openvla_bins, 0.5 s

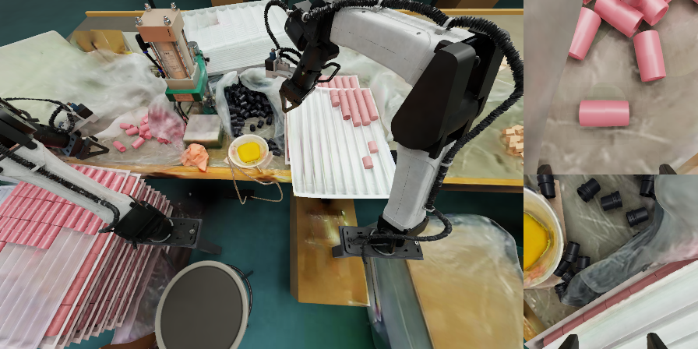R 84 -211 562, -24 36 90, 60 -68 42, 43. L -547 -100 620, 32 4 95, 78 55 -29, 67. Camera 555, -3 -46 -89

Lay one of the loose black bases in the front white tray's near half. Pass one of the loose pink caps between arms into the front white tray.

89 122 150 144 85 76 119 128 128 128 128 128 128 186
